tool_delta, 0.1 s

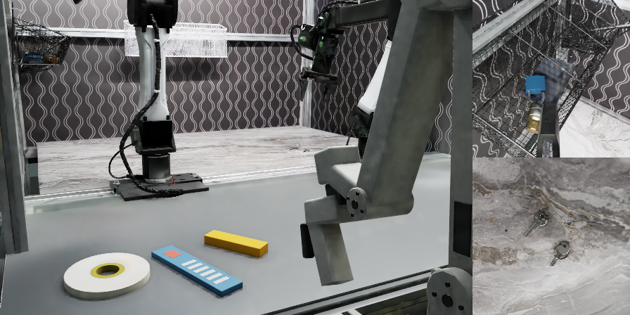R 241 104 1384, -18 96 20, 98 17 4, 65. L -411 -198 1257, -76 40 52, 55 -3 83, 4. Camera 271, 0 21 98, 100 0 0

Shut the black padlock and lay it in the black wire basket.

R497502499499499500501 L492498504502496504496
